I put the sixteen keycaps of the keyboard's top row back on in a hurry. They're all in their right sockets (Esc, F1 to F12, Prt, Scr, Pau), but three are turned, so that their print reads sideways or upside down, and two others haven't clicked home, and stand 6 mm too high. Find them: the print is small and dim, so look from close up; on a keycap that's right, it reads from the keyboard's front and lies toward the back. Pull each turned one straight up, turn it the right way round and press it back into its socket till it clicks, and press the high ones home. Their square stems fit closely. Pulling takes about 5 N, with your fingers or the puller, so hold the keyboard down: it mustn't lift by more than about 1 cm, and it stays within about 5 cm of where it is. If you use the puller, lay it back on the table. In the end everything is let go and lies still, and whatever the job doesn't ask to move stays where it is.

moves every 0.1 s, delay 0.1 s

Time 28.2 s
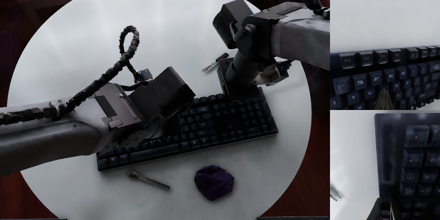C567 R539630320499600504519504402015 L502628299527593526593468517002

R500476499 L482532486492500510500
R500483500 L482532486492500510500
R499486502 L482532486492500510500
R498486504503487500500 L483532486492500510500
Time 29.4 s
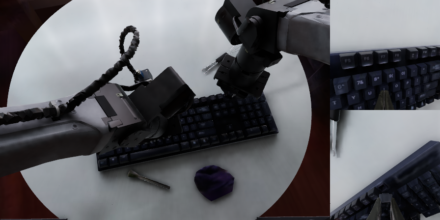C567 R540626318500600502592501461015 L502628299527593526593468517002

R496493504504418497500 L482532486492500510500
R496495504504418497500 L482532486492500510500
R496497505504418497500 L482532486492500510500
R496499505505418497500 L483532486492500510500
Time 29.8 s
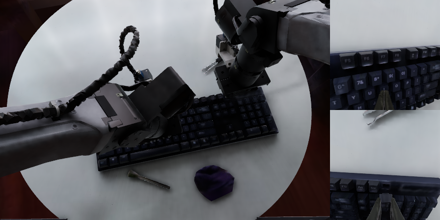C567 R540626317500600502593499536015 L502628299527593526593468517002

R497502505505418497500 L483532486492501510500
R497503505505418497500 L483532486492500510500
R497502506505417497500 L482532486492500510500
R497501507505428497500 L483532486492500510500
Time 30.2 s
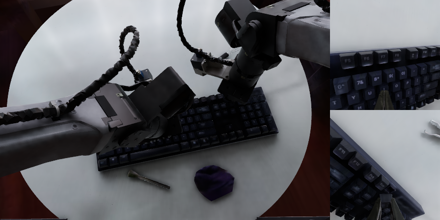C567 R541628316500600502542498591015 L502628299527593526593468517002

R498500507505440498500 L482532486492500510500
R498500506504460499500 L483532486492500510500
R498499505503476500500 L482532486492500510500
R498498505503488500500 L483532486492500510500
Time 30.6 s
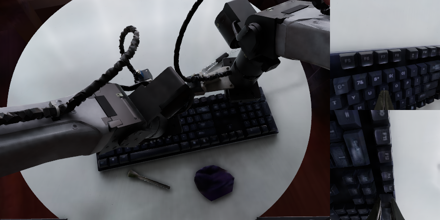C567 R541629317500600504489496599015 L502628299527593526593468517002

R498498504502494500500 L482532486492500510500
R499498503502497500500 L482532486492500510500
R499498503 L482532486492500510500
R499498503 L483532486492500510500
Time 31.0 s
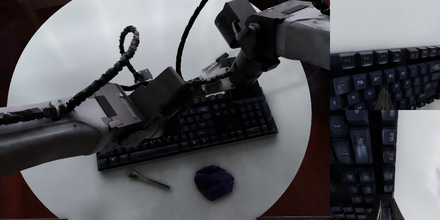C567 R541629318500600505482495598015 L502628299527593526593468517002

R499498502 L483532486492500510500
R499498502 L482532486492500510500
R499498501 L482532486492500510500
R499498501 L482532486492500510500
R499498501 L483532486492500510500
R499498501 L483532486492500510500
R499498501 L483532486492500510500
R499498501 L482532486492500510500
L482532486492500510500
L482532486492500510500
L482532486492500510500
L482532486492500510500
L483532486492500510500
R499499502 L482532486492500510500
R499499502 L482532486492500510500
L482532486492500510500
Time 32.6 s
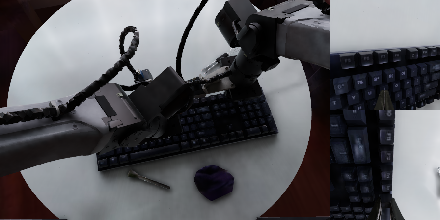C567 R541628319499600506481494598015 L502628299527593526593468517002

L483532486492500510500
R501502499 L483532486492501510500
R501502499 L483532486492500510500
R501502499 L483532486492500510500
R501502499 L482532486492500510500
R500502499 L482532486492500510500
L482532486492500510500
L483532486492500510500
L482532486492500510500
L482532486492500510500
L482532486492500510500
L483532486492500510500
L483532486492500510500
L482532486492500510500
L482532486492500510500
L482532486492500510500
L483532486492500510500
L483532486492500510500
L482532486492500510500
L482532486492500510500
R501507497498500499500 L482532486492500510500
R502513495496500499500 L482532486492500510500
R502513495496500499500 L482532486492500510500
R502511496497500499500 L482532486492500510500
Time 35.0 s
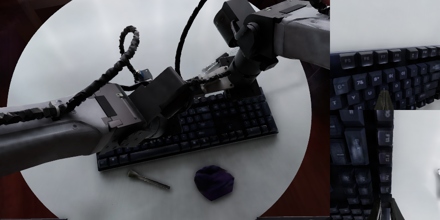C567 R541629319500600505481495598015 L502628299527593526593468517002

R501509496497500499500 L483532486492500510500
R502510495497500499500 L483532486492500510500
R502512496497500499500 L483532486492500510500
R502513496497500499500 L482532486492500510500
R502515496497500499500 L482532486492500510500
R502517496497500499500 L482532486492500510500
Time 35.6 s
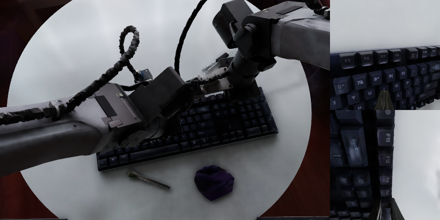C567 R541631319500600505481496598015 L502628299527593526593468517002

R502516496 L483532486492500510500
R502517496 L483532486492500510500
R502517496 L482532486492500510500
R502517496 L482532486492500510500
R502517496 L482532486492500510500
R502517496 L482532486492500510500
R502517495 L483532486492500510500
R502517495 L483532486492500510500
R502517495 L483532486492500510500
R502517495 L482532486492500510500
R502508495497500500514 L492512493496500505500
R502498494497500500507 L502492501500500500500
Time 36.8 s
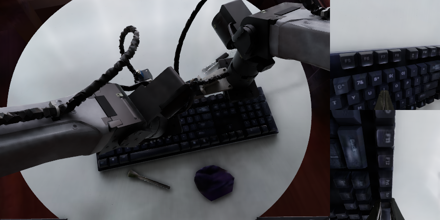C567 R541631319501600504481496598017 L502628299527593526593468517002

R502488494 L502485500
R502476494 L502478500
R501471495 L483476496500500498500
R501469495 L462477492500501497500
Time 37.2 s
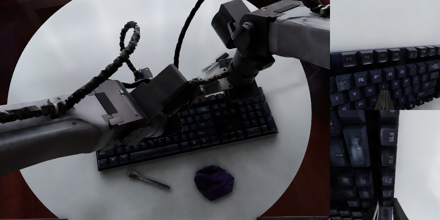C567 R541630318502600502481499598022 L502627299526593525594469517002

R491474495 L444484489501501497500
R480479495502500502500 L438492491502501498500
R460485494503500502500 L453504491501502500500
R446490493504500503500 L470510492500503500500
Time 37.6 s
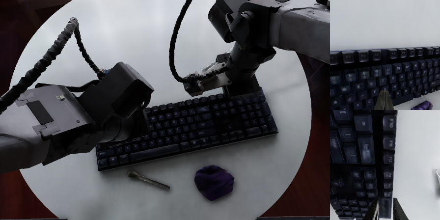C567 R537625317502600501480499598022 L484623296526593527593468519002

R441496495504501503500 L490506496500504499500
R443504496503503503500 L499500500501503498500
R457510498502504502500 L504494502502502497500
R467511500502505502500 L503494502502502497500
